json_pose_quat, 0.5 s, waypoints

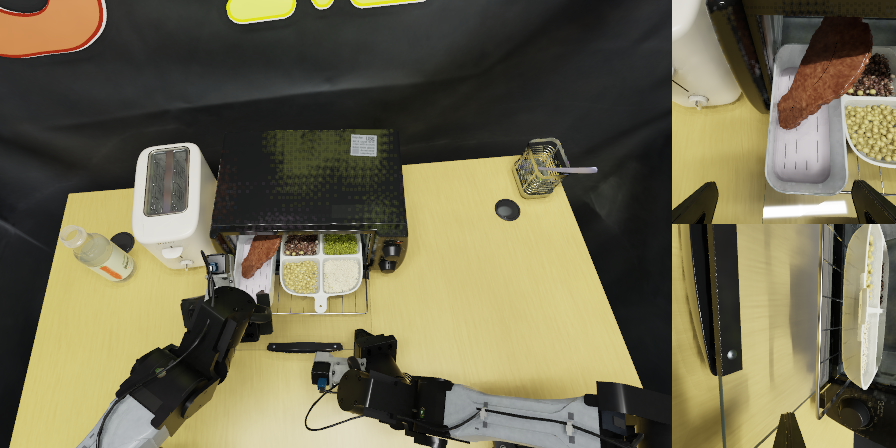R 214 -10 67, 75 24 -61, 64 -6 77, 1. L 280 205 154, 69 -2 -72, -3 -100 0, 92. Camera 75 38 835, 44 -3 -90, -9 -100 -1
{"right": {"position": [0.214, -0.010, 0.067], "rotation": [0.213, 0.618, 0.651, 0.387], "gripper": 0.001}, "left": {"position": [0.280, 0.205, 0.154], "rotation": [0.005, 0.928, -0.014, 0.373], "gripper": 0.092}}

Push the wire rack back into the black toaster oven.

{"right": {"rotation": [0.212, 0.618, 0.651, 0.387]}, "left": {"position": [0.252, 0.271, 0.185], "rotation": [0.013, 0.924, -0.016, 0.381]}}
